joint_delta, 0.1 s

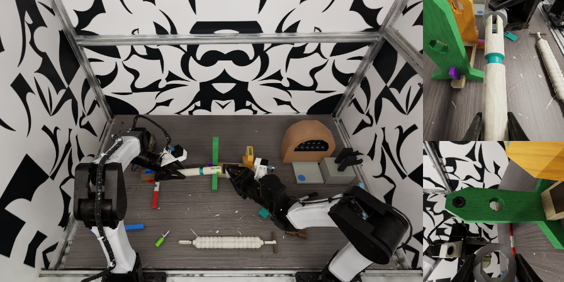R joints 42 95 31 54 0 83, 325 -5 153, 72 67 -18, -5 -21 -98, 43. L joints 1 108 78 -63 54 92, 331 166 138, -4 -82 -57, -100 2 5, 26. Camera -126 59 882, 63 0 -78, 0 -100 0

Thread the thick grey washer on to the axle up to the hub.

R500492498519499504487 L500500500500500500487
